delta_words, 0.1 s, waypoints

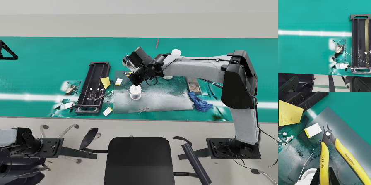R -38 507 413, -42 81 40, 68 -1 73, 16. L -519 287 343, 1 89 45, 100 0 -2, 95. Camera 597, -1 85 53, 100 1 0

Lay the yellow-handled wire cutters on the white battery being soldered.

R left 6 up 16 away 4 tipaway 1 tipleft 2 close 16 L open 1
